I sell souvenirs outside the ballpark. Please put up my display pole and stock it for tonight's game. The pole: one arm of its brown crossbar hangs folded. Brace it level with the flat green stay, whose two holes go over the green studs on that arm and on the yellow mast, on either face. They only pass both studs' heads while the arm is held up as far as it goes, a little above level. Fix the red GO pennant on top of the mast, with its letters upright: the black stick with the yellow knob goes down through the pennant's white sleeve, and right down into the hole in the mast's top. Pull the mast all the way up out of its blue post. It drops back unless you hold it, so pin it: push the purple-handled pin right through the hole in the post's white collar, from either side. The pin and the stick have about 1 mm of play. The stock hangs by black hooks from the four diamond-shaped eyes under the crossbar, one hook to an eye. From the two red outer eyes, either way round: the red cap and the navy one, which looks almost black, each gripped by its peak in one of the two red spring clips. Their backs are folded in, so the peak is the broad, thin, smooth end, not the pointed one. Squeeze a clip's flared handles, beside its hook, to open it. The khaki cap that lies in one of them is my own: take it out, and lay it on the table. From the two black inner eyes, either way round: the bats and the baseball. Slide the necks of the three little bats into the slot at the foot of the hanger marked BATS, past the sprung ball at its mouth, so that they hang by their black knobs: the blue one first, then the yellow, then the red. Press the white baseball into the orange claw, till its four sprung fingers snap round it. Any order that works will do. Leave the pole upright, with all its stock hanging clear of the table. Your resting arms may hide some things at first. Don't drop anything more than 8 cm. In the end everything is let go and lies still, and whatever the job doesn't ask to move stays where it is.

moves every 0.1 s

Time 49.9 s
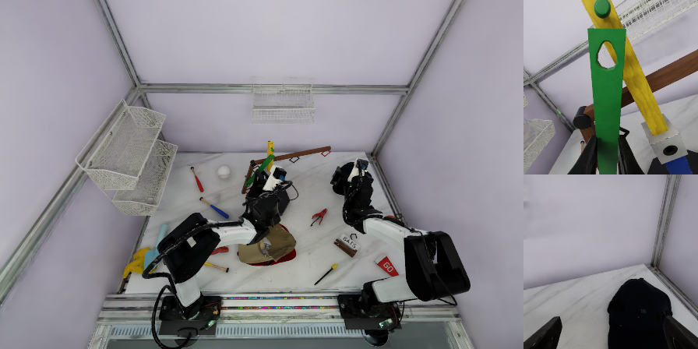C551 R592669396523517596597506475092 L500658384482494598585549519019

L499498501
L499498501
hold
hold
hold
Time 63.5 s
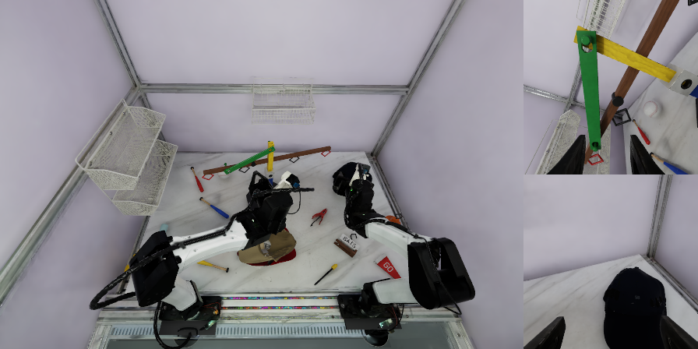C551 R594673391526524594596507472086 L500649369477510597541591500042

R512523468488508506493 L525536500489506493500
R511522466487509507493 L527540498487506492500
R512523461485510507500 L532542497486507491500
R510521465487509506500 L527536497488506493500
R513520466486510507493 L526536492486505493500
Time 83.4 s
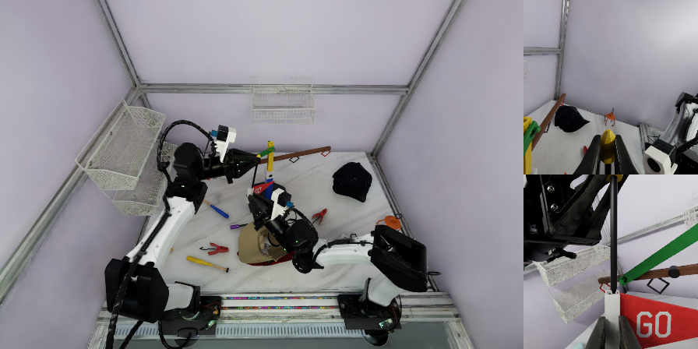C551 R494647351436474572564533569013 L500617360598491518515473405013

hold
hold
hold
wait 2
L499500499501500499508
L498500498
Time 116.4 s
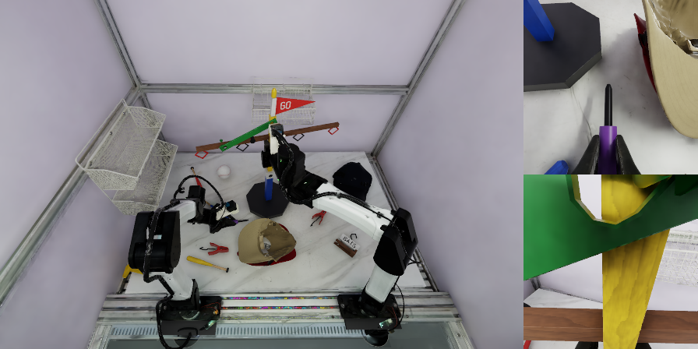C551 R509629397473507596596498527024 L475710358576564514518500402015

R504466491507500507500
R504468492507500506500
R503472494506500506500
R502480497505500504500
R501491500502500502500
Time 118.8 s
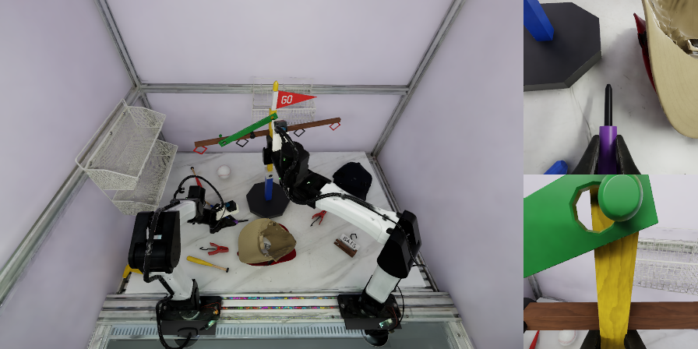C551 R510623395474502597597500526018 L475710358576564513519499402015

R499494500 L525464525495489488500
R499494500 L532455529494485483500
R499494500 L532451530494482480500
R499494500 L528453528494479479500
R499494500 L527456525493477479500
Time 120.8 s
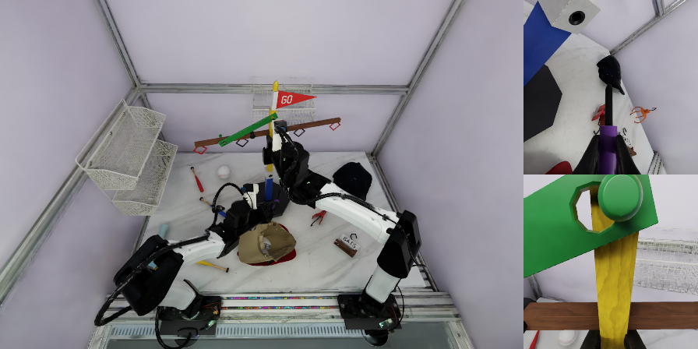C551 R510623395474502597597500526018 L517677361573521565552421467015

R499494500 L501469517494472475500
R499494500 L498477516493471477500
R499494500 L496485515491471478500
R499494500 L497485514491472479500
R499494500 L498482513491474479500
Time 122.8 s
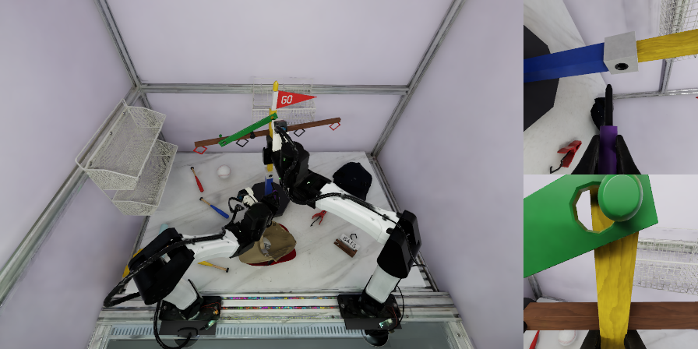C551 R510623395474502597597500526018 L516674370541519589527404508015

R499494500 L499487509504497497500
R499494500 L500487507504497497500
R499494500 L500488505503498498500
R499494500 L499492503502498499500
R499494500 L498496502
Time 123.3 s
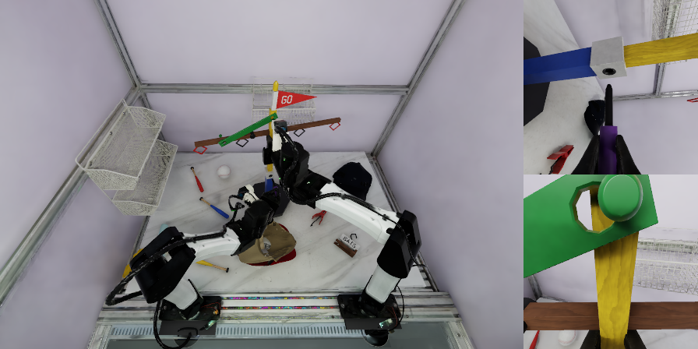C551 R510623395474502597597500526018 L517671371540516590524403506015

R499494500 L498500501
R499494500
R499494500
R499494500
R499494500
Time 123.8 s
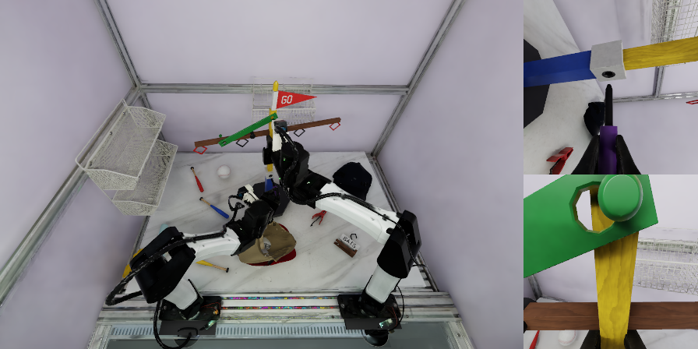C551 R510623395474502597597500526018 L516671372539515591524403506016

R499494500
R499494500 L499501502
R499494500 L498501505
R499494500 L499501505
R499494500 L500500506
R499494500 L501500506
R499494500 L501500505
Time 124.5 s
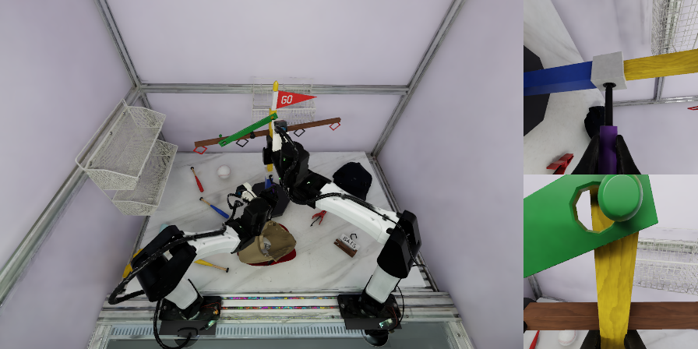C551 R510623395474502597597500526018 L514671374537516592524403506016

R499494500 L503501502
R499494500 L504500500
R499494500 L503500500
R499494500 L503500500
R499495500 L503500500
R499494500 L502500500
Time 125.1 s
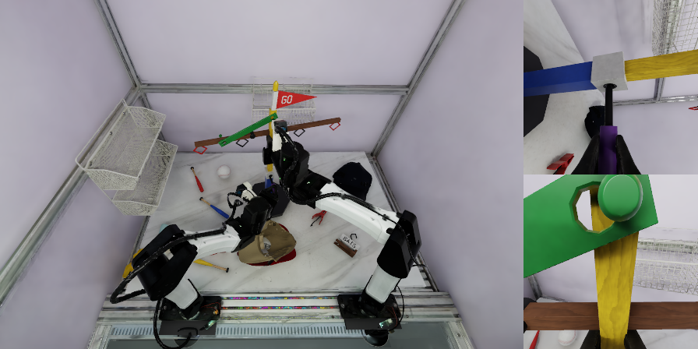C551 R510623395474502597597500526018 L515671375538516591525403506016

R499494500
R499494500
R499494500
R499494500
R499494500
R499494500
R499494500 L500500502500501500507
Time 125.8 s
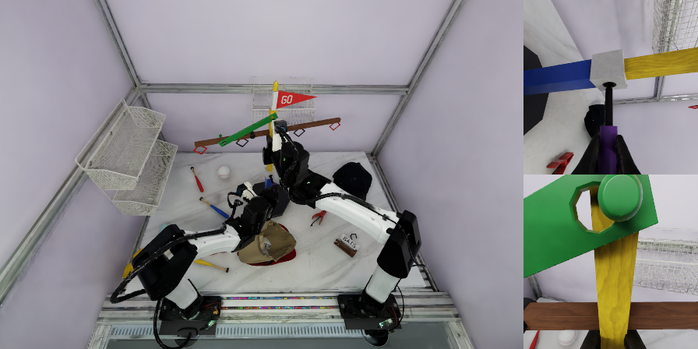C551 R510623395474502597597500526018 L515671375539516591525403506016

R499494500 L501500503499502500500
R499494500 L500500505
R499494500 L501500506
R499494500 L500502507
R499494500 L499501508
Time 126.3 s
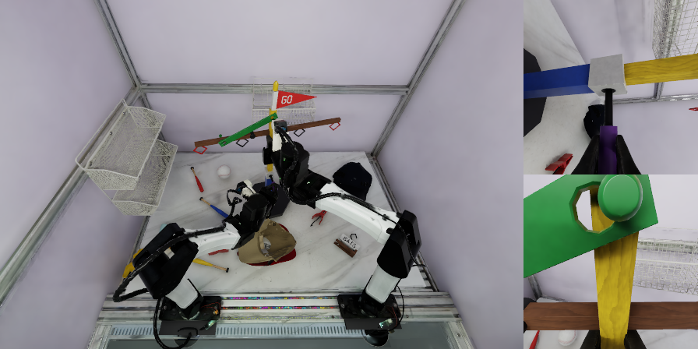C551 R510623395474502597597500526018 L515671377540516590524403507016

R499494500 L499500506
R499494500 L499500506
R499494499 L499500506
R499494500 L499500506
R499494500 L499500506
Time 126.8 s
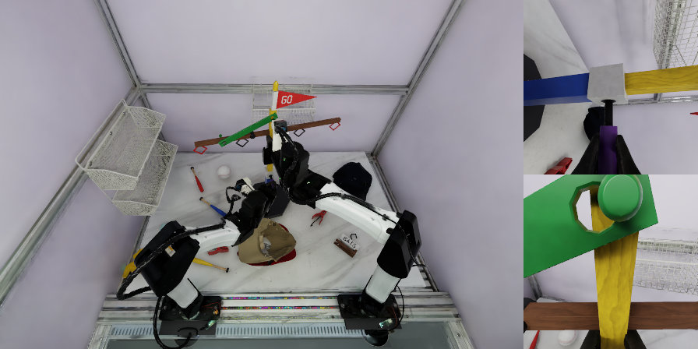C551 R510623395474502597597500526018 L514671380540516590524403507016

R499494500 L499501507
R499494500 L499500506
R499494500 L499500507
R499494500 L499500507
R499494500 L499500506
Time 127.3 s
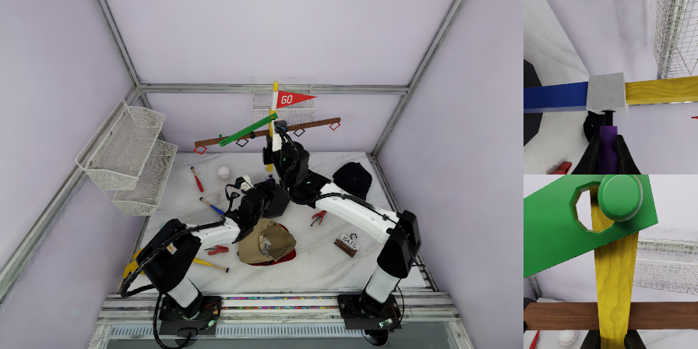C551 R510623395474502597597500526018 L513671382540516590524403507016

R499494500 L499500506
R499495500 L499501507
R499494500 L499501506
R499495500 L498500507
R499494500 L498500506
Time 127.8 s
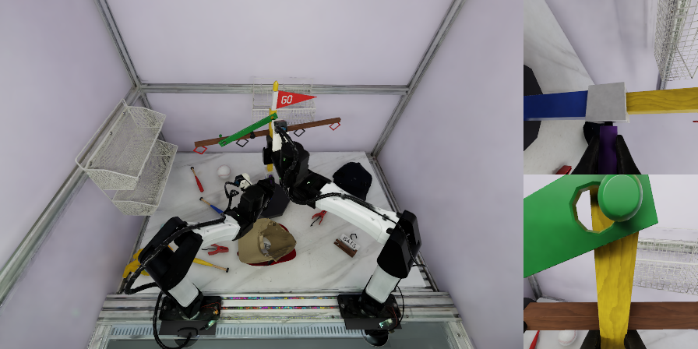C551 R510623395474502597597500526018 L513671385540517590524403507016

R499494500 L498500506
R499494500 L499500505
R499494500 L499500503
R499494500 L499500503
R499494500 L499500503
R499494500 L499500503
R499494499 L499500503
R499494499 L499500503
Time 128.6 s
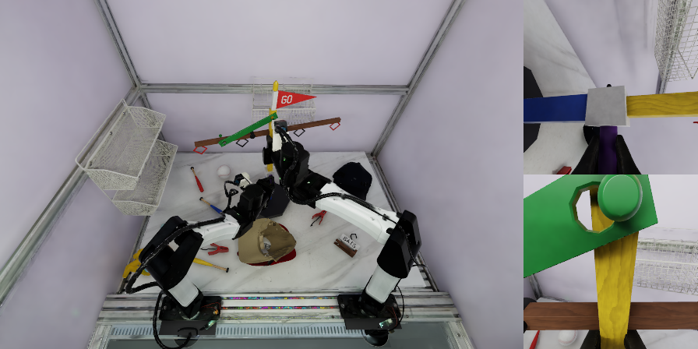C551 R510623395474502597597500526018 L512671386541517590524403507016

R499495499 L499500503
R499503499 L496507499498499501500
R499513498501500501500 L494513495495499501500
R499511499500500501526 L496507498497499500523
R499510499500500500526 L498500501500500500523
R505511491499502499516 L495502489499500501514
R512512485499504500500 L494505478498500502500
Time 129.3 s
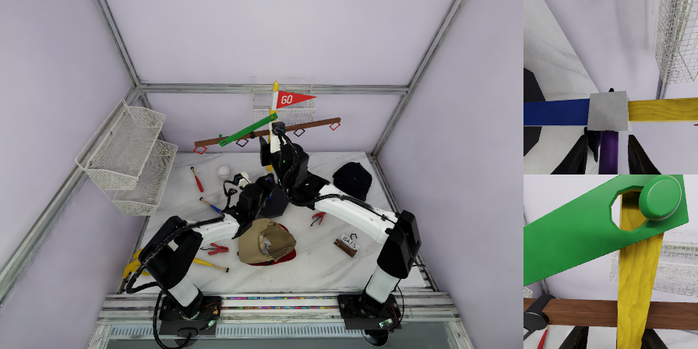C551 R507622394469499595595501531043 L511671386540517590525403508038

R516513481498505500500 L493507471497500503500
R517515480497505498500 L492508469497500503500
R515517481496506497500 L492503474
R515521484494506496500 L491502479499499501500
R510548491488507489500 L492501483
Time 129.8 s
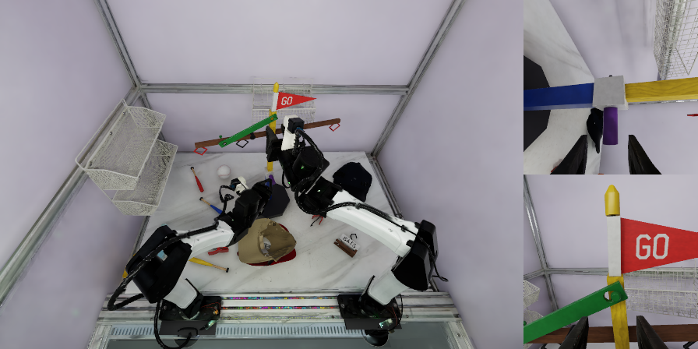C551 R513603383469478593593513534043 L509670379541518590525404507038

R500578504481507482500 L494503486
R493595513478507477500 L496505488
R490598516477507476500 L497507490
R491597516477507476500 L497509490
R491595516477507477500 L497508490
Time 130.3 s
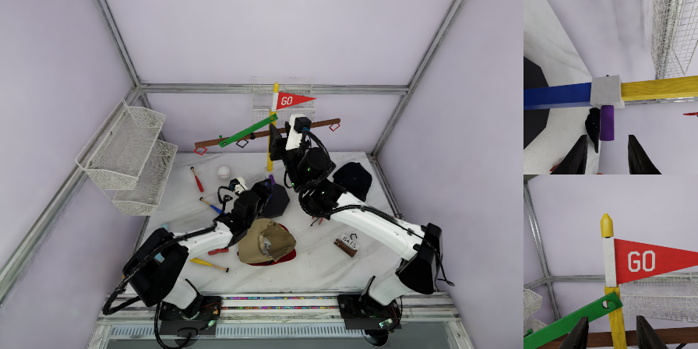C551 R515601381471476593593515533043 L508669378541517590525403507038

R490595516477507477500 L497508490
R490590515478506477500 L498506492
R491579512481504479500 L498503496
R496561505484503483500 L498499497
R500539498488501487500 L497497496500500499500
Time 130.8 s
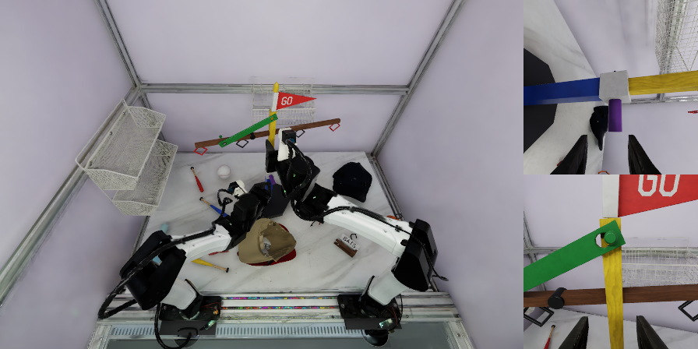C551 R512620385473492596596506527043 L508671375540519590527404508038

R502522493491500491500 L497494494501501498500
R503516491493500492500 L497494493
R505513490494500493500 L499495495
R506510492495500494500 L500497497
R507506493495500495500 L501500498
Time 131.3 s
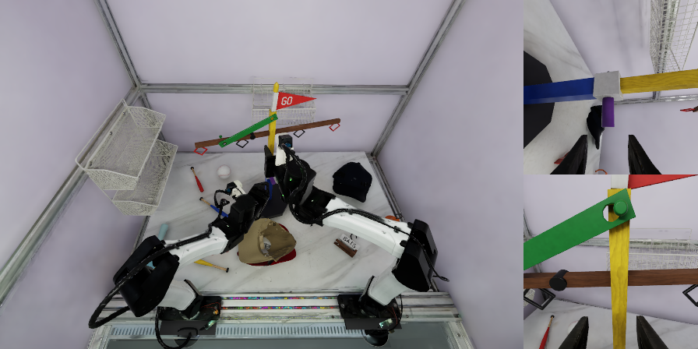C551 R511624383474496596596504527043 L506668374540517590525404507038

R507503495496500495500 L502502499
R507503495496500495500 L502502499
R506503495496499495500 L502501499
R506504495496499495500
R505504495496499495500
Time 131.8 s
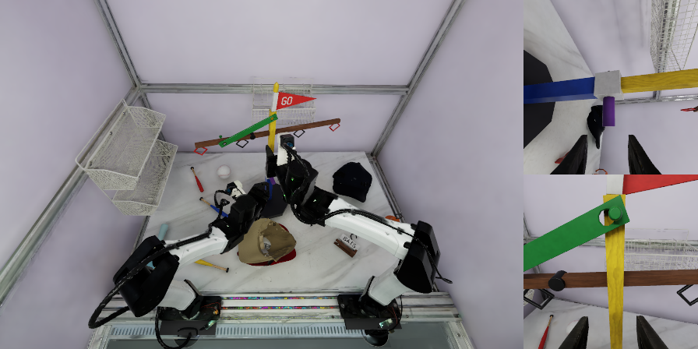C551 R513622382474497596596503526043 L506668374540517590525404507038

R503506497496499496500
R500510500496499496500
R497511501497499496500
R498507501498499497500
R498504501
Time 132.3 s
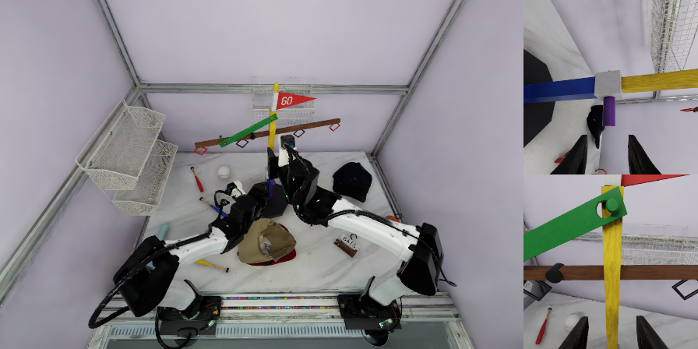C551 R514624382474501596597501526043 L506668373540517590525403507038

R498502501
hold
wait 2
R507512498496499498500 L492507502497500503500
R515525494492497496500 L484514504493500506500
R522537490488496494500 L477520505489500509500
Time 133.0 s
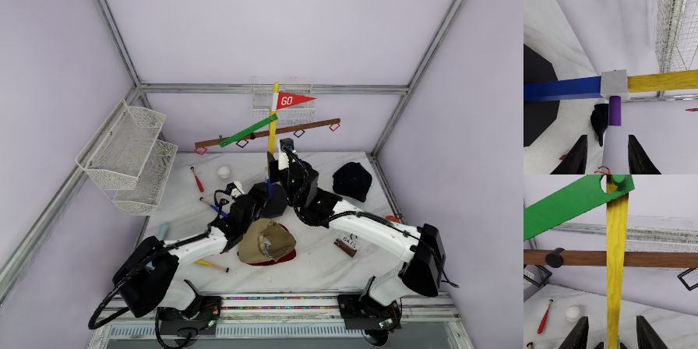C551 R514630380471507595596498529044 L505671374541522589527404511038

R522529490489497495500 L477516505490500509500
R525522487489496496506 L478514503489500510500
R527522484487495496506 L479512503489500511500
R532529480485494494500 L476508505488499512500
R524522485488496496500 L482502505492499510500
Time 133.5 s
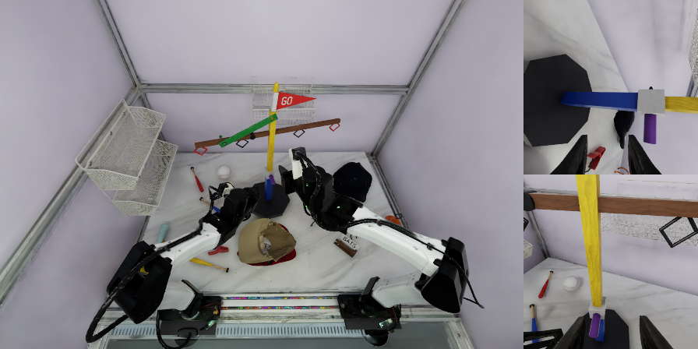C551 R525639375467523592594497535049 L496678375536540584537411527038

R523524483487495494500 L480505505490499511500
R524528482484494493500 L476511505488499512500
R527530481483494492500 L474512507488498512500
R530529478483493491506 L471514507486497513500
R530531476482492490506 L471517505484498515500
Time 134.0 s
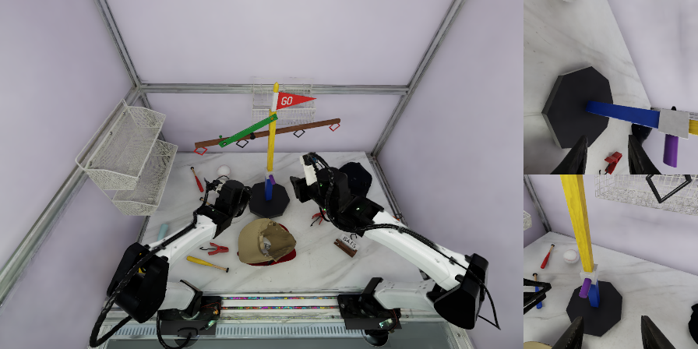C551 R535646370464541584591497541053 L487682377528555578546421540038

R528532477483492490500 L472517505485498514500
R529533476482491489500 L470518504484498515500
R530535474481489489500 L469519503484498515500
R527531476483490489500 L471517503485498513500
R528531474482489489507 L467517504485497514496
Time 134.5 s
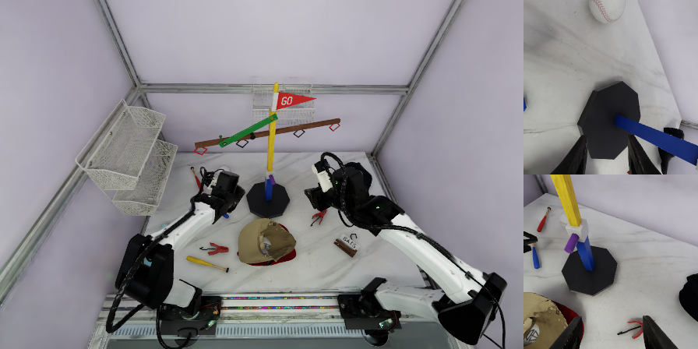C551 R547656363463561571588497548056 L477687379515572568554436555038

R528532472481488489507 L464517504485497516500
R526528474483489491500 L466515505486497515500
R527526473483489491500 L464516503486497516500
R527525471483488491500 L463517503484496516500
R525521474485489492500 L465515503486496515500
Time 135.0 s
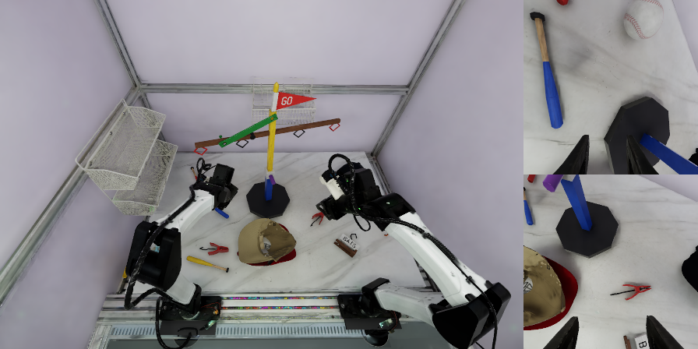C551 R559667356466578552584500555061 L467693381502584555558454567035

R525522474485489492506 L464515503485496515500
R526524475484488492506 L462515501484497516500
R524523478485489493500 L464514501485497515500
R526525477484489492500 L462515500484497516500
R527526475483488492500 L460516498483497516500
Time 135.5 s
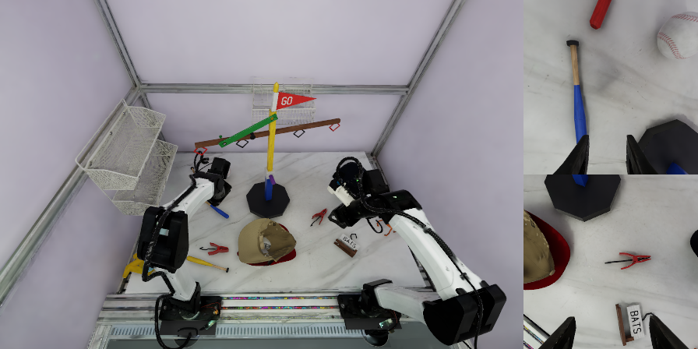C551 R570675350470589535579502561067 L457699383489591540560474576035

R525523476485490493500 L463514499484497515500
R527524476484490492506 L464514502485497514500
R528526475484490492506 L466514504486497513500
R530527475483490491500 L468513506487497512500
R532529473482490491500 L477510499490497510500
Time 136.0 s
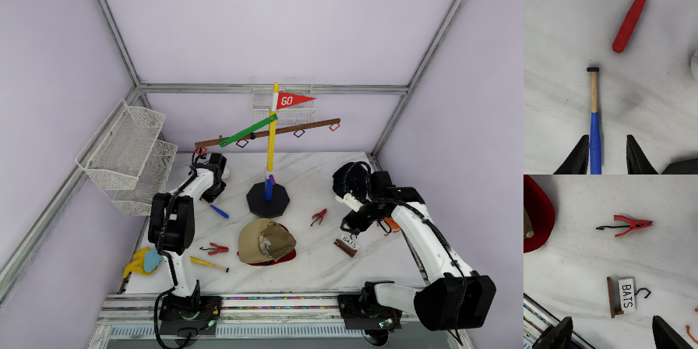C551 R582683345477595519576505565072 L448705387478594527559491580035

R533530472481490491500 L486506492492498507500
R530527474482492492500 L492503489494499506500
R529527474481492492506 L492502491496499505500
R527525474482493493506 L491501493496498505500
R527524474482494493500 L492501493496499505500
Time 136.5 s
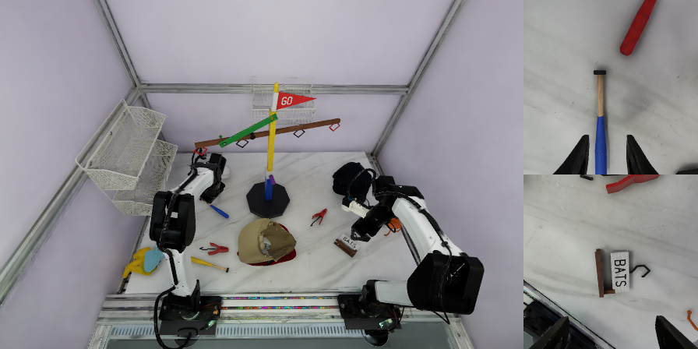C551 R593693341485599502574510567078 L447706386476594524558494581035

R519517477486494495500 L492501493496499505500
R511517482490494497500 L492501494497499504500
R506517484492495498500 L493501495497499504500
R505519486493496498500 L495501497498499503500
R505517489494497498500 L497501498
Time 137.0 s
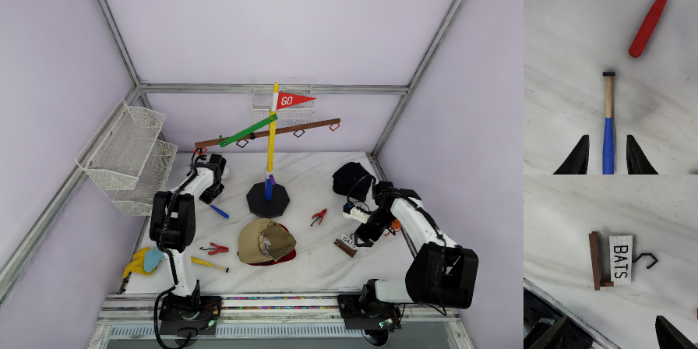C551 R596699338489599495571512569078 L445706384472594521558499582035

R505515492495497498500
R505513492495498498500
R504513491495498499500 L501501502
R504513490495498499500 L501500502
R504512490495498499500 L501499502
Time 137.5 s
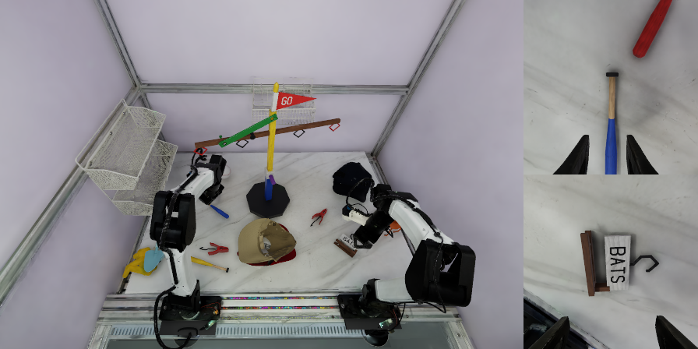C551 R597703338490599495571511569078 L444706384471594520558500582035

R503509490495498499500 L501498502
R503506491495498499500 L501499502
R502505490494498499500
R502504489494498500500
R502504489494498500500
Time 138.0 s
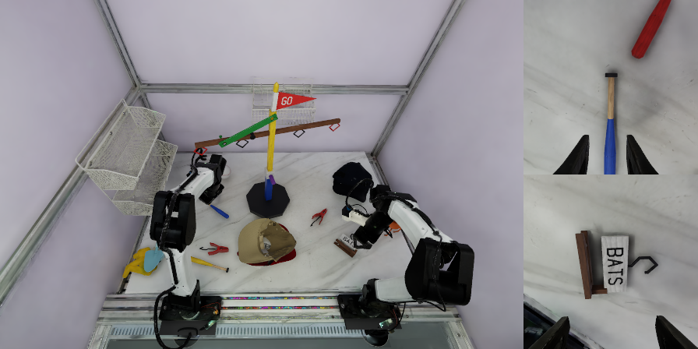C551 R598704338491599495571510570078 L444706384471594520557500582035

R501503489494498500500
R501503489495498500500
R500502490495499500500
R500501492497500500500
R500500496
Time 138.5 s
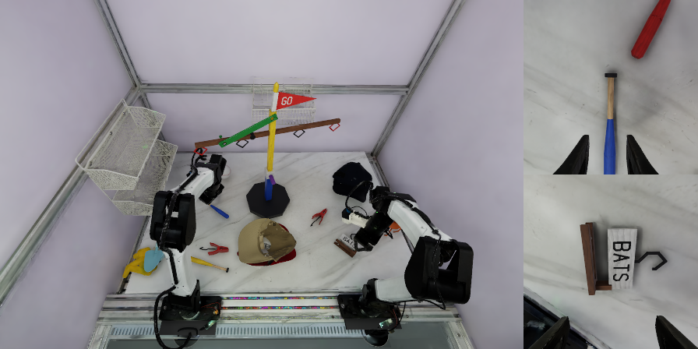C551 R598705336491599491570513570078 L444706384471594520557500582035

R500500498
hold
hold
hold
R498512504502500500500 L498514505502501499500
R495524507504500499500 L496528511503501499500
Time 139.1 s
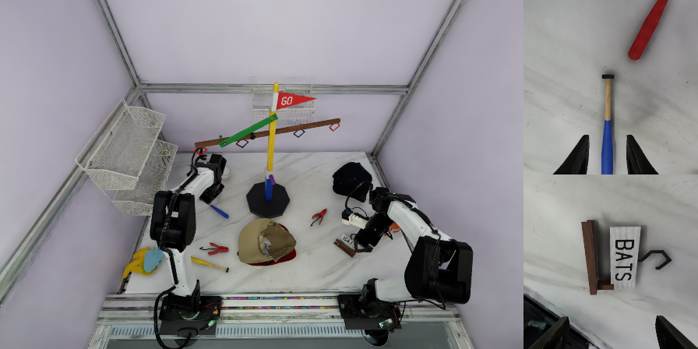C551 R598707335491599490570514570078 L445707386472593523557497582035

R495524509504500499500 L496530509503502499500
R496524510505501499500 L495534504
R497524511505501499500 L493531502499502500500
R496525506503501499500 L491528502
R496524505 L490528500
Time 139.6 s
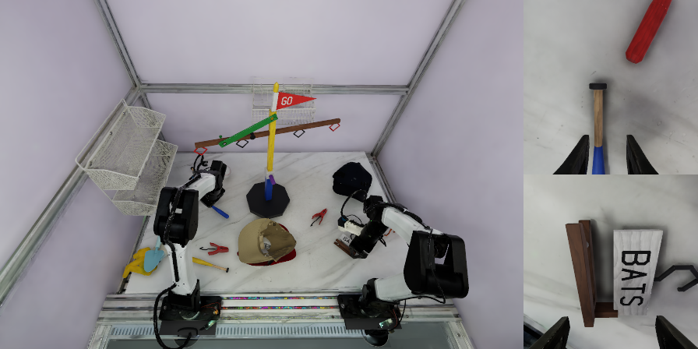C551 R597717333491599489570514570078 L444718388472593524558496581035

R497518505502501500500 L491524496497501500500
R497513505 L493519495496501500500
R499507506502500500500 L498510494497501499500
R501503506 L501503492497501499500
R501502506502499500493 L501502492497501499493
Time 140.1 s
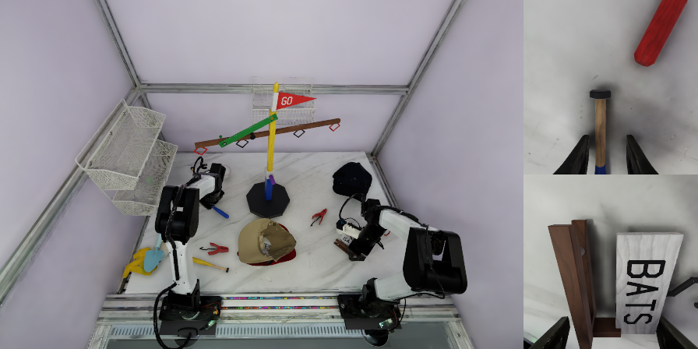C551 R596721332491599488570514570077 L442721388472593523558497582033

R500502506502500500493 L501502492497501499493
R499502506502499500486 L500502492497501499486
R499502505502499500486 L500502493497501499486
R499502505502499500486 L500502493497501499486
R500501504502500500486 L500502494498501499490
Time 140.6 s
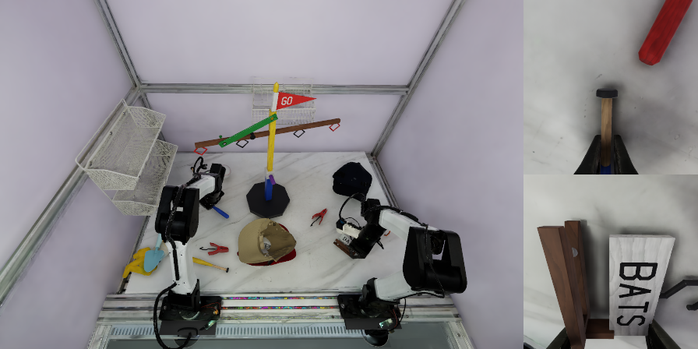C551 R597721333492599489570514571058 L442722387471593522558499582010

R500501503501500500486 L501502495498501499492
R500501503501500500493 L501502496499501499494
R499501503501500500493 L502502496499501499495
R500501502501500500493 L501502496499501499495
R499484498499500501490 L501489492497501499493
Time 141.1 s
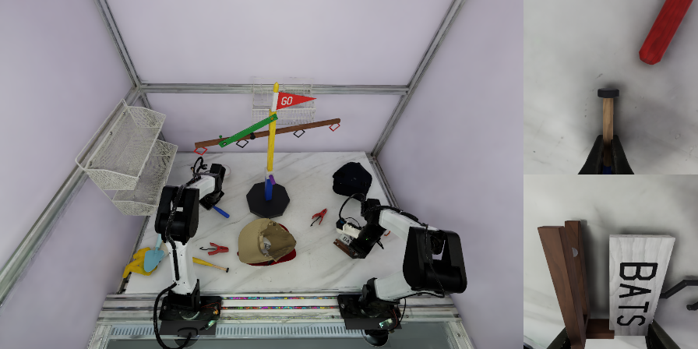C551 R597721333492599489570514571057 L442722387471593522558499582008

R499468493496500501490 L500475489495501499493
R499462498499500501490 L500465494497501499493
R499461502502500500490 L500457503502500500493
R499473498 L498462509505500501493
R498484494 L497472508505500502494
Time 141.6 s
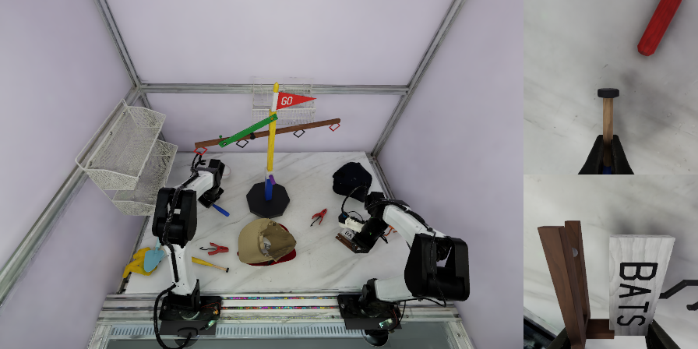C551 R597712335492599491570512571057 L443714385474595518559500581008

R499490494 L497482505503500502494
R499491496 L497486505503499502493
R499491497 L497486507504499502494
R499491497 L497486508504499502494
R500491499 L497486508504499502494
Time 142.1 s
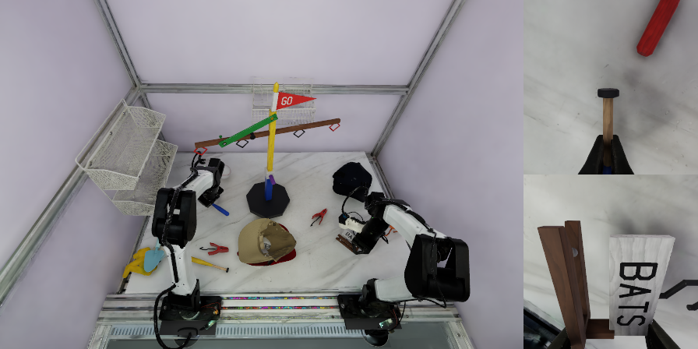C551 R597711334492599489569514571057 L443713385474595518559500581008

R500493500 L497488506504499502494
R500496500 L497493503502499502494
L497497500
L498500500
hold
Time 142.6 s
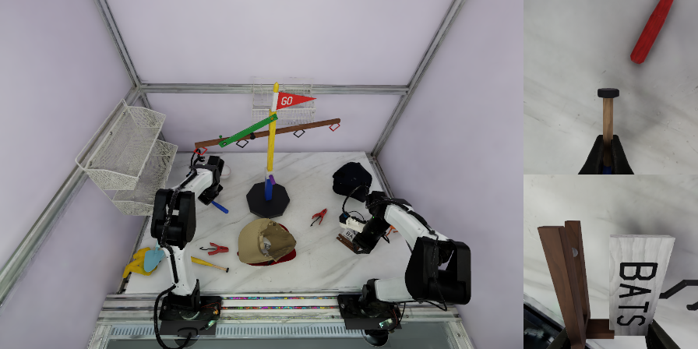C551 R597710334492599489570513571057 L443710386473594521559499581008

hold
hold
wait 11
R482488504507496503490 L505490497507505502494
R465476507513492506490 L510478493513510505494
R455465514520490507490 L514466484519515507494
